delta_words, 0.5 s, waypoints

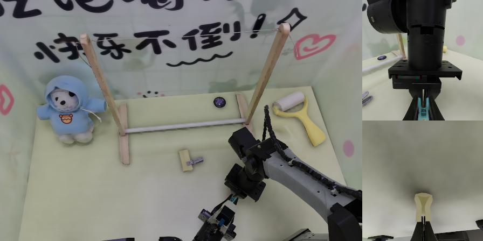R 150 817 149, -23 95 -23, 80 5 -59, 3. L 131 752 122, 59 11 80, 80 2 -60, 15. Camera 852, -1 90 43, 100 1 0

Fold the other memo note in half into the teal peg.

R right 1 tipaway 0 close 1 L down 14 near 1 tipright 1 close 9
